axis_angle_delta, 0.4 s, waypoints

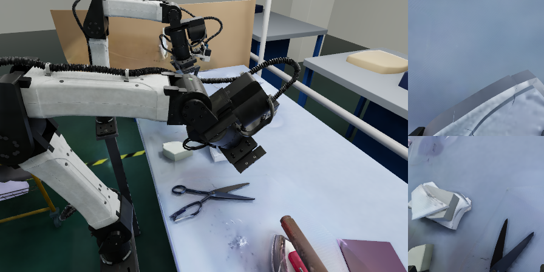R 319 -252 215, 56 49 -66, 28 -87 -41, 94. L 343 240 170, 19 4 -98, 16 -99 -1, 80. Camera 81 -664 570, 28 76 -59, 94 -34 0

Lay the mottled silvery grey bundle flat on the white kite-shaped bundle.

right position: 0.0 0.0 0.0; rotation: 0.16 -0.79 0.60 0.1; gripper: 9.4
left position: 1.0 -10.3 -0.5; rotation: 0.02 0.16 -0.99 31.6; gripper: 7.6
